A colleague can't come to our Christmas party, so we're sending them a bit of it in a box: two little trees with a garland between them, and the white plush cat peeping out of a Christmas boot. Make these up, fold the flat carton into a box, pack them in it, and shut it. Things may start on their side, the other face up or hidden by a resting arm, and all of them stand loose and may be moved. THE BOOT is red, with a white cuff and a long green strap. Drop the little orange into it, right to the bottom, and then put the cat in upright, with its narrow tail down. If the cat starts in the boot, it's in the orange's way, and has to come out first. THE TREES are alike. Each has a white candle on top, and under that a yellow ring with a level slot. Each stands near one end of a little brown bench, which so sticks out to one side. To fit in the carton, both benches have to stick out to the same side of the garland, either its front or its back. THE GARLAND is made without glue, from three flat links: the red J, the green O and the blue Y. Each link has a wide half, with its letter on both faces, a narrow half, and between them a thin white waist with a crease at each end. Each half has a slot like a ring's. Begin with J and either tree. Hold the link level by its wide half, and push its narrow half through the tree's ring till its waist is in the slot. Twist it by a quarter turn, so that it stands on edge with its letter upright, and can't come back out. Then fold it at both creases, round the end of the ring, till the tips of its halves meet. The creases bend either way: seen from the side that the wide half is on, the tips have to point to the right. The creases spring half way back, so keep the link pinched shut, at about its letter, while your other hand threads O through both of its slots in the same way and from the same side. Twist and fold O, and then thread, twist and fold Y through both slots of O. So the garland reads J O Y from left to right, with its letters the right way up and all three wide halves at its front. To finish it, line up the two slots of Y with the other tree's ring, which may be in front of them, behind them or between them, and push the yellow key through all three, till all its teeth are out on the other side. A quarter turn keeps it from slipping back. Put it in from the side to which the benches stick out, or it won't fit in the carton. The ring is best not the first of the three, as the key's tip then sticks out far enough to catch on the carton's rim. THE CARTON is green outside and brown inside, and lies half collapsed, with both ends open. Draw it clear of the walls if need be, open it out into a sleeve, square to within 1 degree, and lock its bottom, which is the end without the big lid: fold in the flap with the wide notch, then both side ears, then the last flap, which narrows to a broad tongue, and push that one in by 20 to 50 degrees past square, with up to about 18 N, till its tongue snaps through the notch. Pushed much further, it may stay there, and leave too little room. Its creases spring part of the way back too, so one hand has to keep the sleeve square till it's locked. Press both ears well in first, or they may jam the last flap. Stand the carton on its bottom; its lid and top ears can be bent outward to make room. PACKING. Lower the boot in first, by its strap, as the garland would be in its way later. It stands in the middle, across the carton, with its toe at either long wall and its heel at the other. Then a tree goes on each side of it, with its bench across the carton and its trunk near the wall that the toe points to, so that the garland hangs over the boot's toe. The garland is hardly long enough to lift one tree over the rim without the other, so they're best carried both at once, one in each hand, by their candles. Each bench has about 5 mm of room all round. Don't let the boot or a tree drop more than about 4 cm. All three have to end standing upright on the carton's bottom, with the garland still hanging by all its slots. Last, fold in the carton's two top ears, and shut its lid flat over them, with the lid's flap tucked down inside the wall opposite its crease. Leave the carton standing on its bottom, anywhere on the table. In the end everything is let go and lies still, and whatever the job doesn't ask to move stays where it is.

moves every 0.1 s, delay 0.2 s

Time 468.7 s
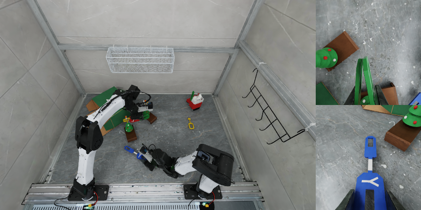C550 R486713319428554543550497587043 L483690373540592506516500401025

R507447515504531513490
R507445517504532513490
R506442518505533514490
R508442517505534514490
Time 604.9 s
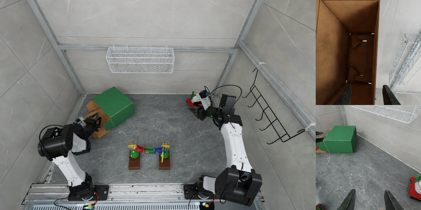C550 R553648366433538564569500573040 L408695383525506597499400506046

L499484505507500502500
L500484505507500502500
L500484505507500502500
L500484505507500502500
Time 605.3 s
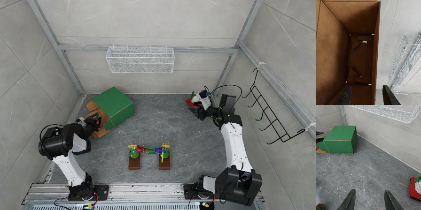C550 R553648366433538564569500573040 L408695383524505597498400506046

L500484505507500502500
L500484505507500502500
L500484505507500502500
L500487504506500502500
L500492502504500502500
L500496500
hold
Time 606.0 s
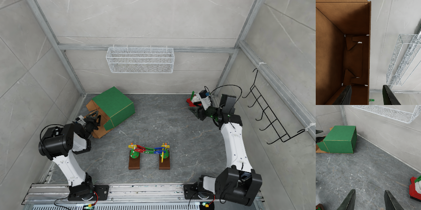C550 R553648366433538564569500573040 L408691384524501597500400501046

hold
hold
L502500509
L505499517
L506500525
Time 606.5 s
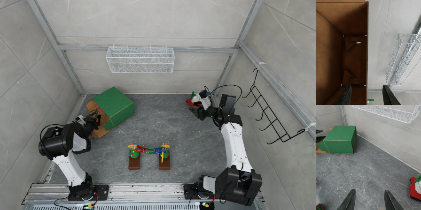C550 R553648366433538564569500573040 L408691385524500597500400500046

L506505526
L504510525496499499500
L503512523495499499500
L502512518495499499500
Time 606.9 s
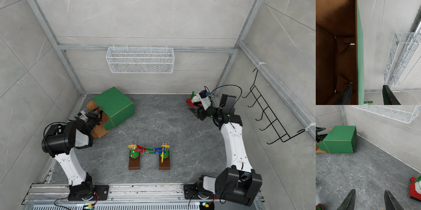C550 R553648366433538564569500573040 L410688393525496597501400496046

L501511514495499500491
L501511512495499500491
L501511511496499500495
L501511509496500500500
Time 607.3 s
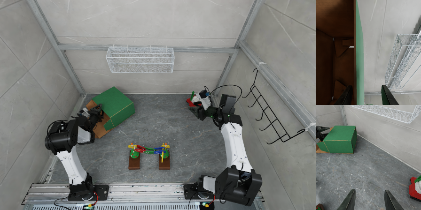C550 R553648366433538564569500573040 L411688398525497597501400496038

L501512509496500500488
L501511509496500500488
L502509510496500500493
L502510508496500500500
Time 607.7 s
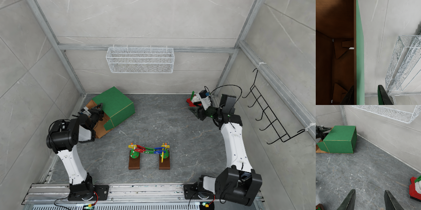C550 R553648366433538564569500573040 L411688401525497597500400496027

L501510505496500500491
L500510503497500500491
L500508502497500500495
L500506502
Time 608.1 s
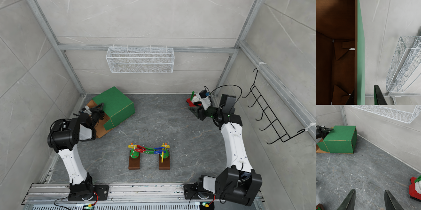C550 R553648366433538564569500573040 L412689402525498597500400498018

L500505502
L500506502
L501506502498500500492
L501506502498500500492
L500505501
L500503501
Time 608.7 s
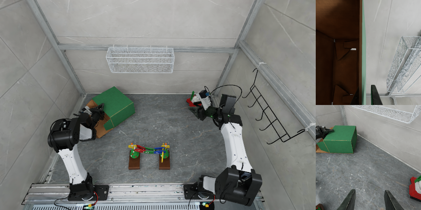C550 R553648366433538564569500573040 L412690403525499597500400499010

L500503501
L500503501
L500503501499500500491
L500503501499500500491
L500502501
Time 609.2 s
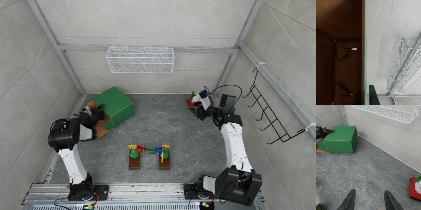C550 R553648366433538564569500573040 L412690403525499597500400499002

hold
hold
hold
hold
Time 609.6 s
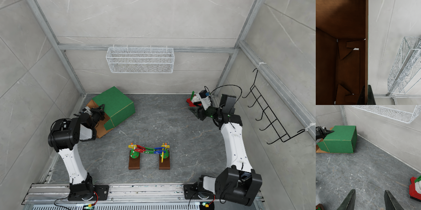C550 R553648366433538564569500573040 L412691403525500597500400500002

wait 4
L501490500500501501499
L502480500
L508473499497507505499
L514466497495512507499
L519463496494518511499
L523466494493521512499
L527476491491523514499
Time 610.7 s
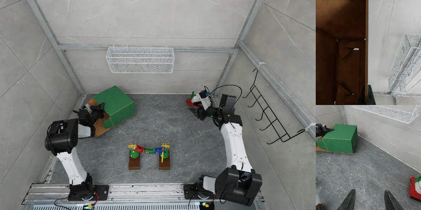C550 R553648366433538564569500573040 L415684404531505595505400504002

L528484488489523514499
L529488486489524515499
L531487484490524515499
L532485482492525516499
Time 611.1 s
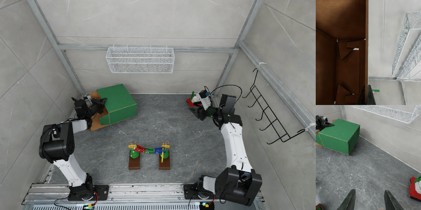C550 R553648366433538564569500573040 L421677405548518586520402509002

L535484480493525516499
L537484477494526516499
L536485475494525516499
L535488474495525516499
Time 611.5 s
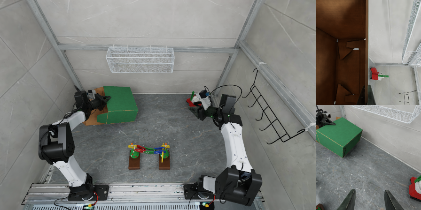C550 R553648366433538564569500573040 L431671404562533571539409509002

L535493474495525516499
L535500474494525515499
L534507474493525515499
L534509472493524515499
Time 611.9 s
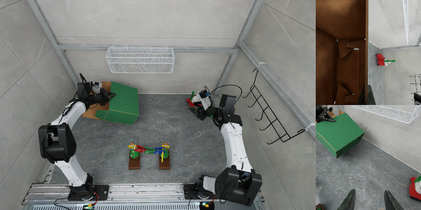C550 R553648366433538564569500573040 L440664402568543559554416498002

L533507472495524515499
L531505471497523516499
L530504472498523516499
L527506472499522516499
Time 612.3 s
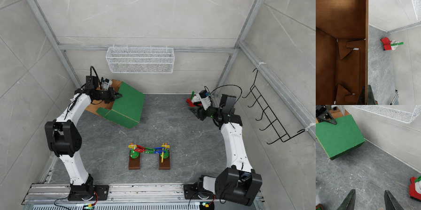C550 R553648366433538564569500573040 L453664397572556540566427483002

L526507471499522516499
L525509469500522516499
L524509468501522516499
L523510466502522516499
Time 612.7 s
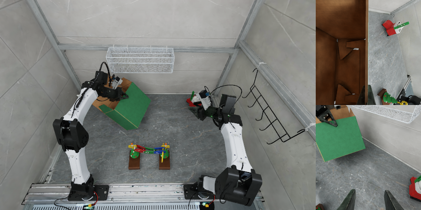C550 R553648366433538564569500573040 L462663394570565529571438468002

L522510466503522515499
L521510465504522515499
L519510466505521514499
L518511465506521514499
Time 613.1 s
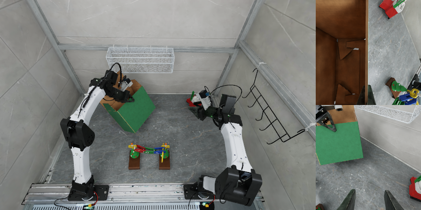C550 R553648366433538564569500573040 L472664386565574519570452448002

L517510465508522513499
L515510463509522512499
L512508459510521512499
L510502458512521510499
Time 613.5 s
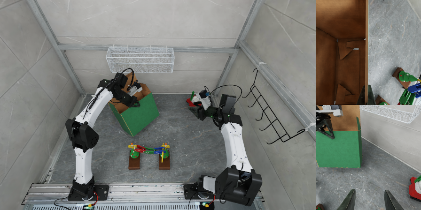C550 R553648366433538564569500573040 L480670378558581511562465430002

L511494460516521508499
L511494462517522506499
L510498463517522505499
L508501465517521504499
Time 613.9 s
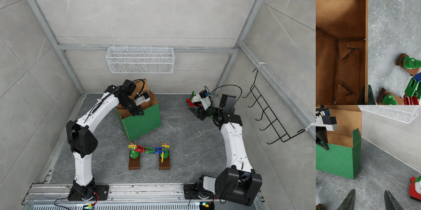C550 R553648366433538564569500573040 L486674366551586508548479415002

L507502467516521504499
L508498468514523502499
L508495471512524500499
L504494478508518499499
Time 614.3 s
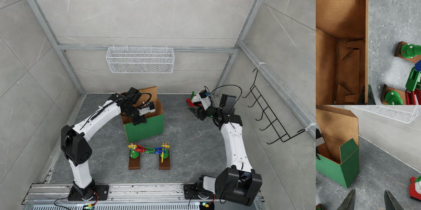C550 R553648366433538564569500573040 L490677355548588508529493404002

L501495479505516499499
L501496479503515499499
L500495481502512499499
L499498482500509498499
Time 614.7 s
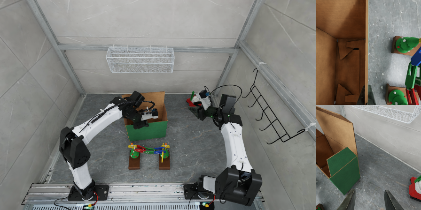C550 R553648366433538564569500573040 L493678351548588506512501401002

L498501484499507498499
L497502485499506498499
L498498486499504497499
L499497488499503497499
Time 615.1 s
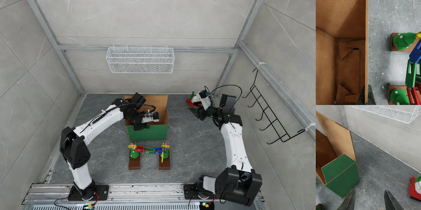C550 R553648366433538564569500573040 L493681349547588504505502400002

L498499488498503497499
L498502488498502498499
L497504487497502498499
L496503487497502499499
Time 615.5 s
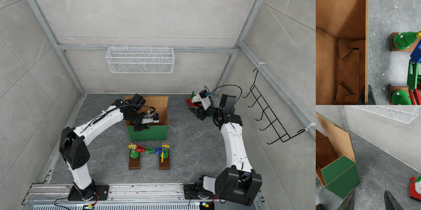C550 R553648366433538564569500573040 L494682349549587505504503400002

L496502487497502499499
L495502487496502500499
L495502487496502500499
L496502487496502500499
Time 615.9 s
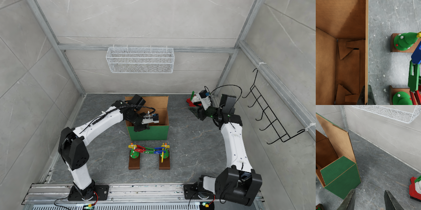C550 R553648366433538564569500573040 L494682349549587506504504400002

L496502487496502500499
L495502487496502500499
L495502487496502500499
L496502487496502500499
L496502487496502500499
L496502487496502500499
L495502487496502500499
L496502487496502500499
L496502488496501500499
L496502489496501500499
L496502489496501500499
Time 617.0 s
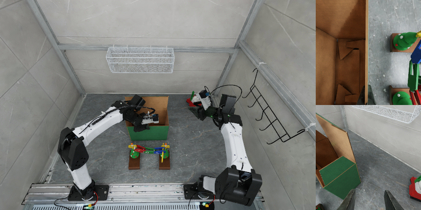C550 R553648366433538564569500573040 L494682349550587506504504400002

L496502489496501500499
L496502489496501500499
L496502489496501500499
L496502490496501500499
L497502491495500501499
L497502492495500501499
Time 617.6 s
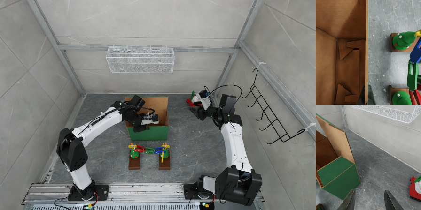C550 R553648366433538564569500573040 L494682348550586506502505400002

L497503493495499501499
L497502493495499501499
L497502493495499501499
R493495499504497495500 L497502493495499501499
R485489497507493489500 L497502493495499501499
R479484496510491484500 L497502493495499501499
R478484495511490481500 L497502493495499501499
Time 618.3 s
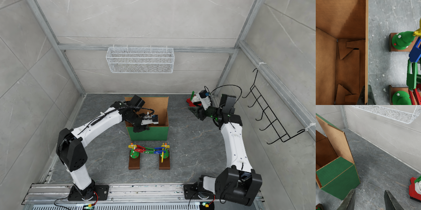C550 R550645366432538563565493575040 L494682348550586505502505400002

R480489494510491480500 L498502493496499501499
R482492494509491480500 L498502494496499501499
R482493494509491479500 L498502494496499501499
R482493494509491479500 L498502495497500501499
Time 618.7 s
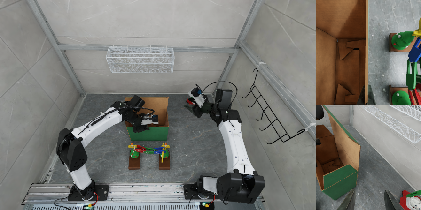C550 R543639365432541560555474580040 L494682348550586505502505400002

R482493494509491478500 L498502496497500501499
R483494494509491478500 L498502496
R483494495509491478500 L498502496
R484495494509492478500 L498502496
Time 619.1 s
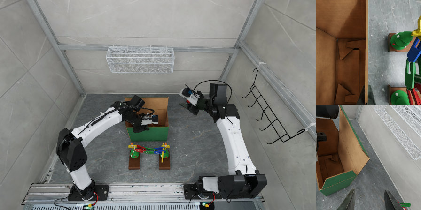C550 R536633363433546558538455581040 L494682347550586504502504400002

R484494494509492478500 L498502496
R484494494509492477500 L498502496
R485496496509492478500 L498502496
R485499498508493479500 L498502496
